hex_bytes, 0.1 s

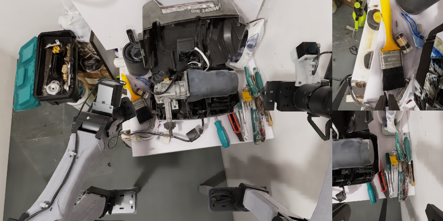R 299 510 207, -2 88 48, 100 2 1, 92. L -131 700 223, 13 88 45, 89 -30 34, 6. Camera 817, 1 96 30, 100 -1 0

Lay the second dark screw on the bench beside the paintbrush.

80080080080080080000085B81C8498027FD7D8FFB
